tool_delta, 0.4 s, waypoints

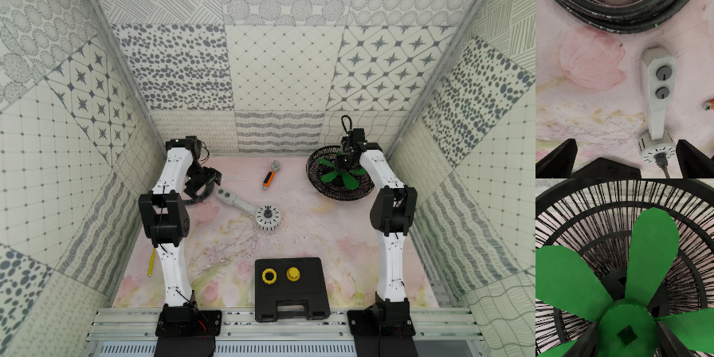R 338 772 696, -2 88 47, 100 0 5, 49. L -225 741 533, 21 98 2, 62 -15 77, 91. Camera 875, 1 78 63, 100 -1 0

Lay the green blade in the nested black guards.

R492505529499501501488 L500500500500500500501
